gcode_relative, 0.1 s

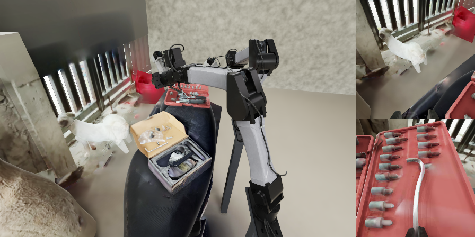R 201 -478 165, 88 -12 -47, -5 -99 15, 5. L 430 -216 265, 63 -65 -42, -72 -69 -1, 27. Camera 235 607 625, 9 -82 -56, -99 -11 0

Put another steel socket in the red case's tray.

T1 G91 G1 X0.0 Y0.0 Z0.0 A0.0 B0.0 C0.0 S0.0
T2 G91 G1 X2.5 Y10.7 Z1.8 A0.2 B0.1 C0.8 S28.2
